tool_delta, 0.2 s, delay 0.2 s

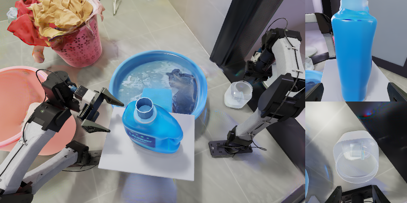R 444 660 461, -1 100 -3, 96 0 -29, 43. L -132 477 203, 93 1 -37, -37 -2 -93, 91. Camera 840, -2 88 47, 100 2 0

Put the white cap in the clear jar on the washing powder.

R502500492500503500501 L500500500500500500501
